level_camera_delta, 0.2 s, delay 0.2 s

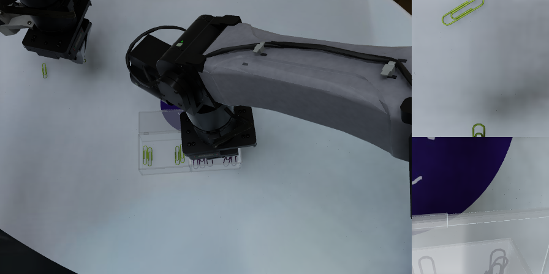R 33 549 190, 18 98 -2, 98 -18 9, 0. L -211 509 339, -1 100 -1, 22 1 97, 7. Camera 567, 0 93 36, 100 0 0

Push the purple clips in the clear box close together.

R505503506503501497500 L500502501501500500496
